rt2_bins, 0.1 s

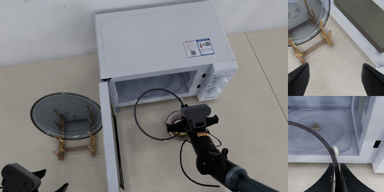R 337 -235 158, 88 3 -48, 1 -100 -4, 6. L 172 178 236, 48 -40 -78, -64 -77 0, 66. Camera 77 -49 886, 41 -7 -91, -18 -98 0

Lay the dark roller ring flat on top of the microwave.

0 130 131 147 128 127 138 255 128 128 128 128 128 128 86
